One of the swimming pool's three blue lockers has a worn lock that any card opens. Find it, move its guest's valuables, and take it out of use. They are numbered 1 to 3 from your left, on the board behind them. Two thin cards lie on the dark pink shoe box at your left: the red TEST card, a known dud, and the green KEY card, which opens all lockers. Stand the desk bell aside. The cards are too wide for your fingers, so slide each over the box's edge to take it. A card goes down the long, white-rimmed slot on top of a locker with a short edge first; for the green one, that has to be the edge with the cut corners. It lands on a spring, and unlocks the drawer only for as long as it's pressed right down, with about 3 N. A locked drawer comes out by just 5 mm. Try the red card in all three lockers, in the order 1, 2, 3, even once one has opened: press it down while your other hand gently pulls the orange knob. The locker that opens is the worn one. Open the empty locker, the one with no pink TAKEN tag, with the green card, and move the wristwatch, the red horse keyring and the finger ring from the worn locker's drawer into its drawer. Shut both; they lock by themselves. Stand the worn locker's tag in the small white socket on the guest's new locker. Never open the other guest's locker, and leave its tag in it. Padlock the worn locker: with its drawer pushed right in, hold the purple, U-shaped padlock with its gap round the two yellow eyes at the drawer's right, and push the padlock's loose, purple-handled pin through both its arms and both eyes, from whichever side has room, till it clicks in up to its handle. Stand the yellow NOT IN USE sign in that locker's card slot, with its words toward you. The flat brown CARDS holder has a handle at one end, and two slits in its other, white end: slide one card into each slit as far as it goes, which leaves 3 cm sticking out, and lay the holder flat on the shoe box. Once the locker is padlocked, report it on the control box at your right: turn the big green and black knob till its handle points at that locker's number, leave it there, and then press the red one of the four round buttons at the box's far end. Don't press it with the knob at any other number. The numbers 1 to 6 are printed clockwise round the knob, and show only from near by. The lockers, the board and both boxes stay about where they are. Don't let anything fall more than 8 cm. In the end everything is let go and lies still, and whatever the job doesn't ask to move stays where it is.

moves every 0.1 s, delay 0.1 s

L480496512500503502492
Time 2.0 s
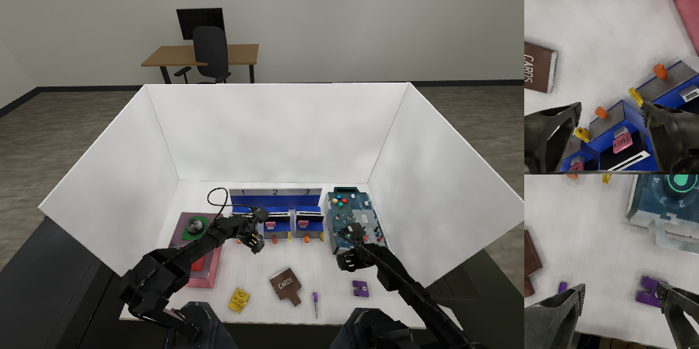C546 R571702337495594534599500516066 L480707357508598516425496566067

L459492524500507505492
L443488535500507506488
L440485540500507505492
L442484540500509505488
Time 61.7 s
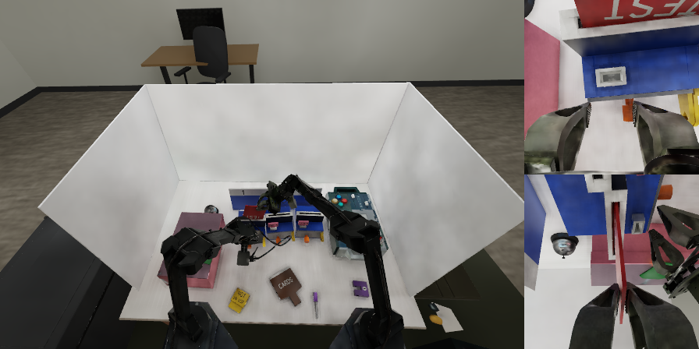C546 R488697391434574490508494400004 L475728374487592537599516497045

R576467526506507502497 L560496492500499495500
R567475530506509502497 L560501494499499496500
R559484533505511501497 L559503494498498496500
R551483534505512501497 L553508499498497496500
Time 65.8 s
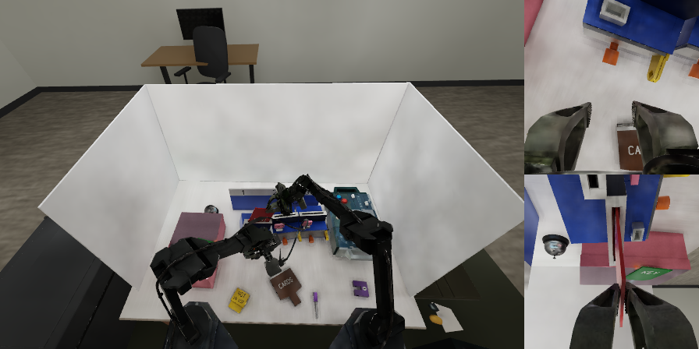C546 R496696389432572489512496401003 L483717353488598516586502552044

R501499501505499498498 L449481486496464493495
R497499502505500496498 L452483486497465493500
R494498502504500494498 L455483488497465492500
R494499502503500491498 L458484489498465492500
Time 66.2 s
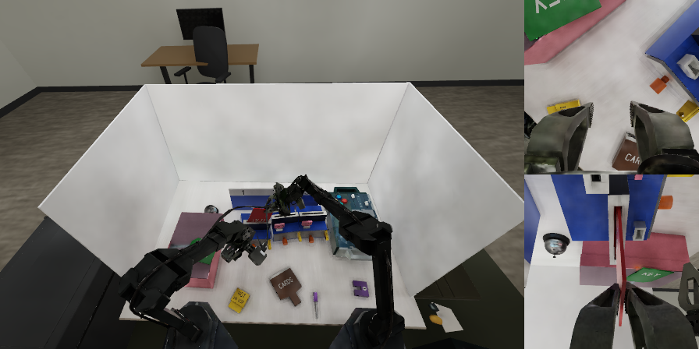C546 R493696389434575491513499401003 L463711350491599506554500584040

R492500502502500490498 L459485490499465492500
R491501503502500490498 L460487489499465492500
R492500504502500491498 L461487491500465492500
R492500504502500491498 L478492493500478495500
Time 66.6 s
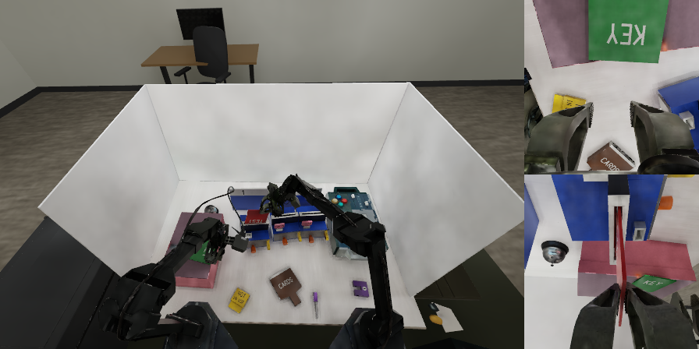C546 R488697388442581491513499401003 L449707347497600501516499599040

R492501504502501491498 L494496497500491498500
R494501504502501491498 L506499499
R495501505502501491498 L506500500
R498501506502501492498 L507500501
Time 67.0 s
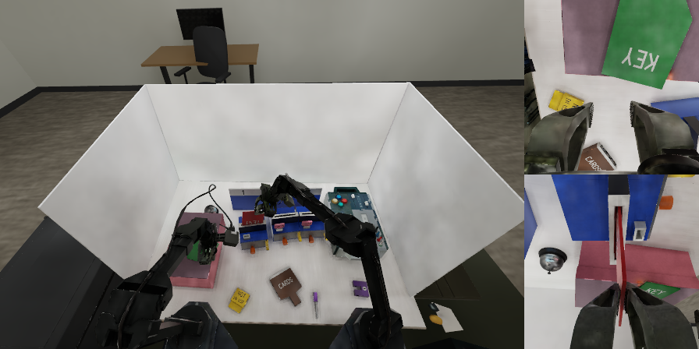C546 R484698388451587492513499401003 L444705346499600501500499600040

R497501505502501492498 L507500501
R495502504502501494498 L505500500
R494502503502500495498 L504500500
R493503502502500496498 L502499501
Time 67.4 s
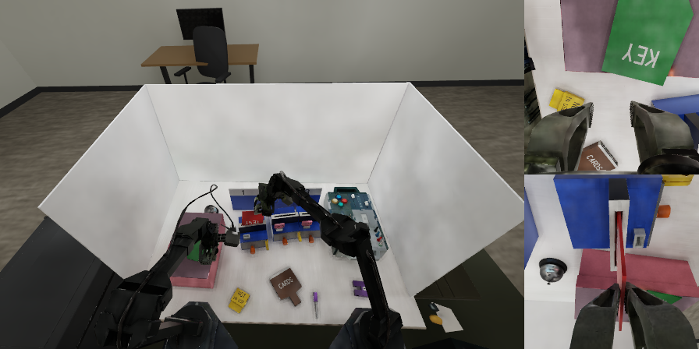C546 R484698388458591493513498401003 L445705346500600501501499600040

R493504502502500497498
R493503502
R494500502
R494499501
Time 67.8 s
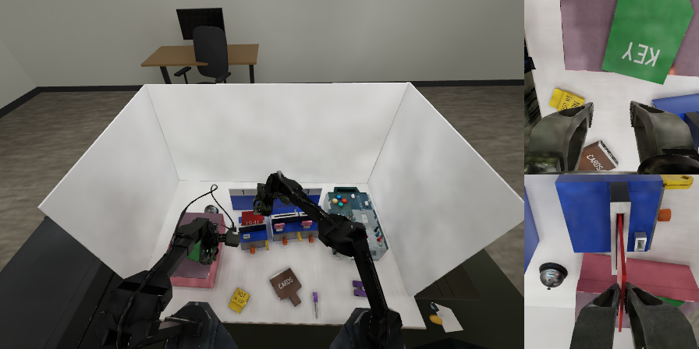C546 R483699388462592493512498401003 L445705346500600501502499600040

R495499502
R495499501
R495499501
R495497501
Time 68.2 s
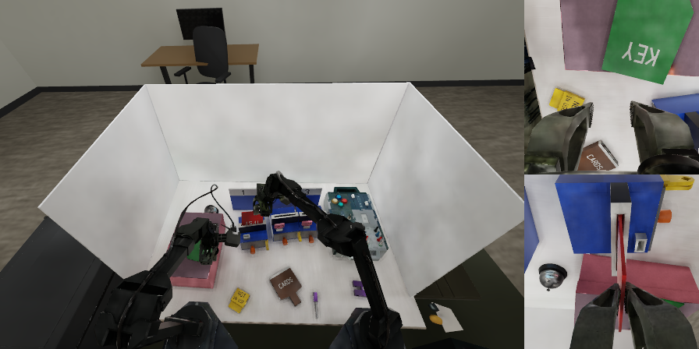C546 R483700388462592493513498401003 L445705346500600501502499600040

R496497501
R496497501
R496496502
R497497501
R497497501
R497496501
R497496501
R498496501
R497497499502500498498
R495497497504500496498
R495498498503500495498
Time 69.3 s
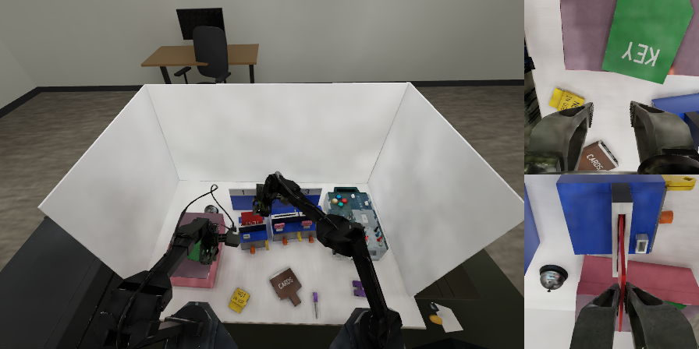C546 R482700388465593495512499401003 L445705346500600501502499600040

R495497499502500495498
R496497499501500496498
R497498499
R499501500
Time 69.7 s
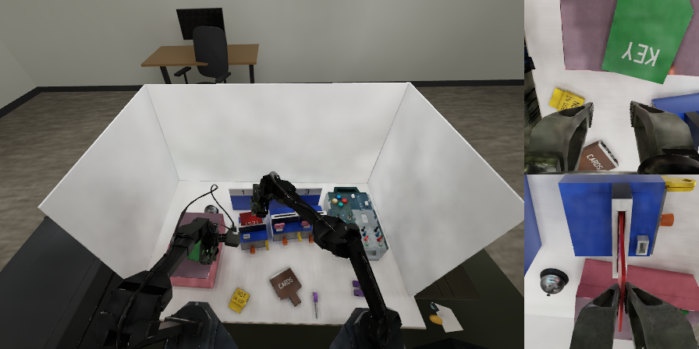C546 R481700388469595497512500401003 L445705346500600501502499600040

R500503500500500501498
R500506500
R500510499
R500507499
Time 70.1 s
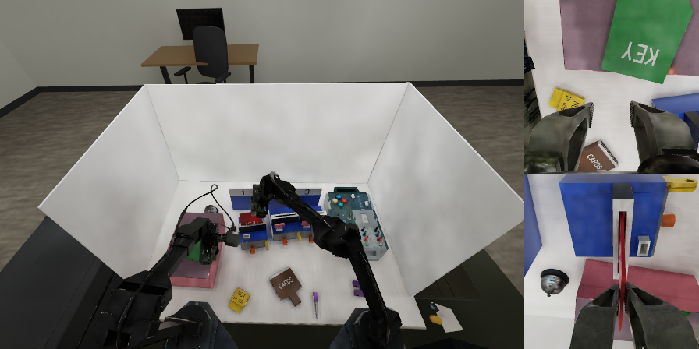C546 R481701388469595497512501401003 L445705346500600501502499600040

R500505499
R500503499
R501504499
R501504499500500500515
R501504499500500500515
